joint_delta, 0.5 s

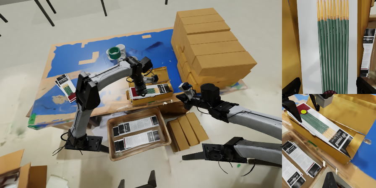R joints 34 74 31 10 -17 -11, 274 -152 126, 49 70 -52, 82 -58 -1, 0. L joints -43 130 117 -70 4 31, 338 68 89, 4 -14 -99, -96 -27 0, 86. Camera -77 12 739, 51 8 -86, 7 -100 -5

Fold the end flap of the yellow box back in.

L547319275626569528499
